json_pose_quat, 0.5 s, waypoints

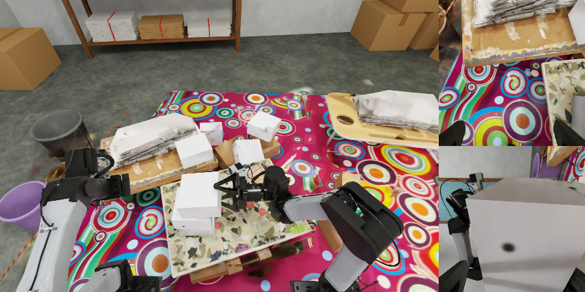R 238 27 406, -5 100 -2, 2 -2 -100, 91. L 243 364 424, 55 13 -82, 22 -98 0, 92. Camera -128 1 1026, 68 3 -73, 3 -100 -2
{"right": {"position": [0.238, 0.027, 0.406], "rotation": [0.699, -0.715, -0.026, 0.011], "gripper": 0.091}, "left": {"position": [0.243, 0.364, 0.424], "rotation": [0.034, -0.949, -0.106, -0.294], "gripper": 0.092}}

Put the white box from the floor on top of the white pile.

{"right": {"position": [0.238, 0.013, 0.384], "rotation": [0.688, -0.725, -0.013, 0.026], "gripper": 0.092}}
